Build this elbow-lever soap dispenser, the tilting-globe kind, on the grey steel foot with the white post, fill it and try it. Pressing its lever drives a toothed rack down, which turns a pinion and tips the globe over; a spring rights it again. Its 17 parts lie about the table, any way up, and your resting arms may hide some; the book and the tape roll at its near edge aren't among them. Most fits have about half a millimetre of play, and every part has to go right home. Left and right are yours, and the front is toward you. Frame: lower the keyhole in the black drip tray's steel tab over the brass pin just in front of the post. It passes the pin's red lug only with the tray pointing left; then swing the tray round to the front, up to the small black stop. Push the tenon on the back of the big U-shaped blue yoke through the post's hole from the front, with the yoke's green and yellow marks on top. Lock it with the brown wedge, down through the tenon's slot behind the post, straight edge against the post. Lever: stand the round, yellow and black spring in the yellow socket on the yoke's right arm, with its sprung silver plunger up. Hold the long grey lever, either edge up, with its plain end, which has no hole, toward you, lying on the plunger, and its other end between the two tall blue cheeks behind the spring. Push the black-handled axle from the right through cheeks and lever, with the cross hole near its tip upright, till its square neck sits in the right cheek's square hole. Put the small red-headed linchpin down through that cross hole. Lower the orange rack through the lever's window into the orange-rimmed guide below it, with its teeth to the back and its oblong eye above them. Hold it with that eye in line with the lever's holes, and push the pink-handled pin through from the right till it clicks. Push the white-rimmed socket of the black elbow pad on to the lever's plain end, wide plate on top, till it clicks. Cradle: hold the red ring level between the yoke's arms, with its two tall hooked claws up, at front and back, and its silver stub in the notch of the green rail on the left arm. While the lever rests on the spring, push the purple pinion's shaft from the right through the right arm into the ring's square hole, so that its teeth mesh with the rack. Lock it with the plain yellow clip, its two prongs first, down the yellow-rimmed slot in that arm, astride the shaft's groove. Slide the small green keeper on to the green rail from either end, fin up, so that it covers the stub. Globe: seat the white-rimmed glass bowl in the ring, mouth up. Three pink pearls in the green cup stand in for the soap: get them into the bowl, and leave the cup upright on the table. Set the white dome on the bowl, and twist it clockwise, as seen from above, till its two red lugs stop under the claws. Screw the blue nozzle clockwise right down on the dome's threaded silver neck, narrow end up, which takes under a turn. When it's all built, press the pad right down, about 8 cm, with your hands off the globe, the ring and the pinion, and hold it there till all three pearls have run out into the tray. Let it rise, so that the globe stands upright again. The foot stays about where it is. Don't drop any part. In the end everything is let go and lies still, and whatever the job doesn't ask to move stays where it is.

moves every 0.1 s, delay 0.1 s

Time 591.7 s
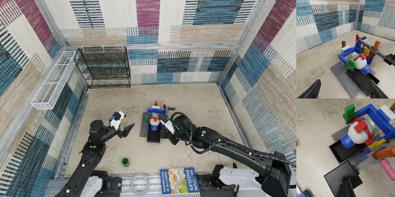C552 R522689337450574546568500574000 L471675349570521568569501428073

R500518496498499497500
R500517496498499497500
R501518496497500497500
R501519497497500497500
R502519498497500496500
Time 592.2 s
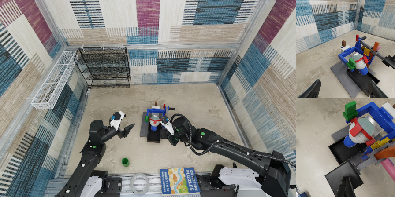C552 R521691337449573546568500574000 L471675349570521568569501428073

R502517497497500496500
R502515497497500496500
R502514497497500496500
R503514497497500496500
R503513497497500496500
